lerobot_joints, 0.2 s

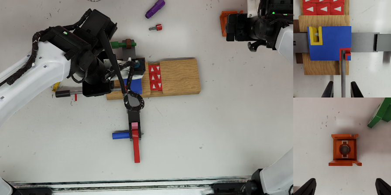R joints -1 103 71 -28 -2 -3, 443 -308 95, 51 2 -86, 4 -100 0, 88. L joints -36 103 77 -53 12 50, 281 59 91, 2 -28 -96, -100 -6 0, 23. Camera 0 0 854, 31 -5 -95, -3 -100 4
{"right_j1.pos": -0.7, "right_j2.pos": 103.2, "right_j3.pos": 71.4, "right_j4.pos": -28.1, "right_j5.pos": -2.2, "right_j6.pos": -2.7, "right_grip.pos": 95, "left_j1.pos": -35.6, "left_j2.pos": 103.2, "left_j3.pos": 77.3, "left_j4.pos": -53.4, "left_j5.pos": 12.4, "left_j6.pos": 50.5, "left_grip.pos": 25}

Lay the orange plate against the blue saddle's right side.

{"right_j1.pos": -0.4, "right_j2.pos": 108.1, "right_j3.pos": 71.9, "right_j4.pos": -24.5, "right_j5.pos": -2.1, "right_j6.pos": -2.5, "right_grip.pos": 94, "left_j1.pos": -35.6, "left_j2.pos": 103.2, "left_j3.pos": 77.3, "left_j4.pos": -53.4, "left_j5.pos": 12.4, "left_j6.pos": 50.5, "left_grip.pos": 24}
